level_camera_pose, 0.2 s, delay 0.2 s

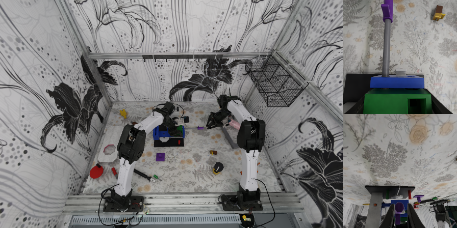R 243 791 553, -49 86 -10, 14 -3 -99, 21. L 51 799 525, 60 80 2, 4 0 -100, 66. Camera 895, 0 77 64, 100 1 0
R561698388451586490514497401021 L513700381560580502504500400066

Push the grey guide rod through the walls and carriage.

R558700388444582490518501402000 L513700381560580502504500400025
